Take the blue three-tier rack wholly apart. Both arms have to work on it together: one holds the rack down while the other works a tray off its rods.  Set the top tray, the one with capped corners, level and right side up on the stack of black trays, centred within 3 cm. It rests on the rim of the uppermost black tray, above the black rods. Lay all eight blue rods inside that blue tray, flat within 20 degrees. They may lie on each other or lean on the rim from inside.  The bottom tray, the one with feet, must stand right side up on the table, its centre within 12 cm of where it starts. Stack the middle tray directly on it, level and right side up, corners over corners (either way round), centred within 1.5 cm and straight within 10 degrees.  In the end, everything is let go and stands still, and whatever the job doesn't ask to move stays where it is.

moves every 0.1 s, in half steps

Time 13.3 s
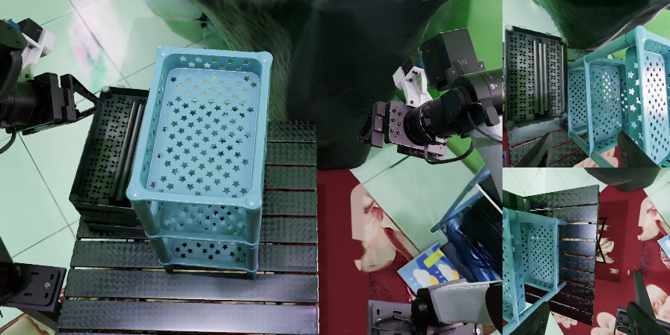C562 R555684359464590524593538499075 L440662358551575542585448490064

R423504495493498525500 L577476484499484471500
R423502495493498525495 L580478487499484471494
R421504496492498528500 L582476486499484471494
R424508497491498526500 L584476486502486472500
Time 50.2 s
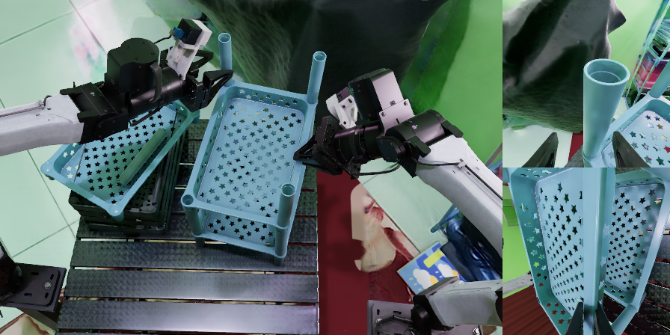C562 R523698360430569517567572485011 L489684400573528563566498425054

R541586464466508467490 L528462504520510483500
R541586464466508467490 L529464505520508483500
R541586464466508467490 L527464506518508484500
R541586464466508467490 L522462503519508486500
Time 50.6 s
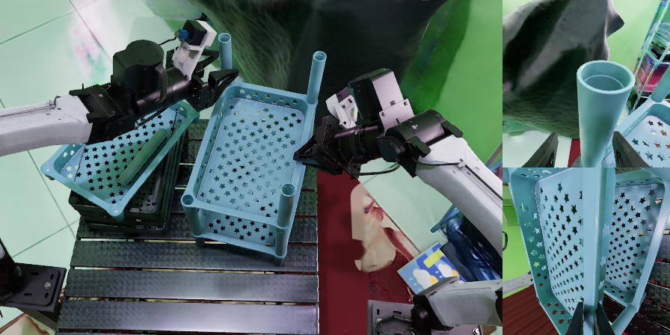C562 R523698360430569517567572485011 L491685401574525562565498424054

R541586464467508469490 L516456499517508486500
R541586464466508467490 L514452498517506486500
R541588464466508467490 L514452498515506487500
R541588464466508467490 L512454498515506487500
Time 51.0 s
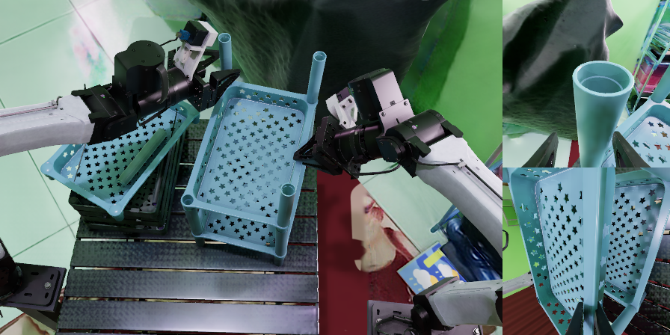C562 R523698360430569517567572485011 L492685401575524562564498424054

R541586464466508467490 L511456496515506487500
R541586464466508467490 L511460496513506488500
R541588464466508467490 L508468498510504491500
R541586464466508467490 L506478498506502494500
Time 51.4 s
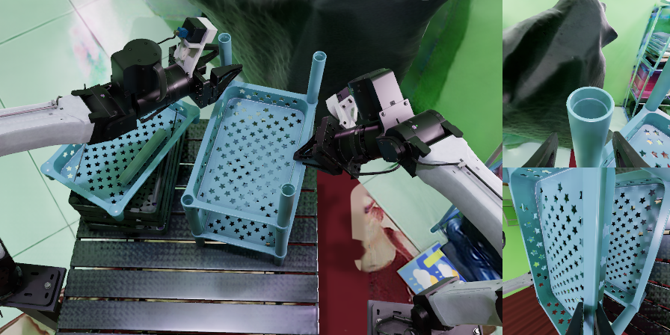C562 R523698360430569517567572485011 L493681401577518562563499422054

R541586464466508467490 L504486499
R541586464466508467490 L502494499
R541586464466508467490
R541586464466508467490
